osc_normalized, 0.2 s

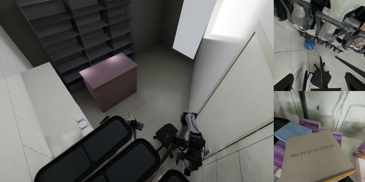R 386 -421 143, 90 -11 -41, -12 -99 0, 61. L 278 273 514, 44 -2 -90, -1 -100 1, 92. Camera 554 42 1526, -59 -25 -77, -39 92 0

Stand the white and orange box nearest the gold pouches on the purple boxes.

[0.039, -0.028, -0.008, -0.005, -0.016, -0.005, -0.19, 0.000, 0.000, 0.000, 0.000, 0.000, 0.000, -1.00]
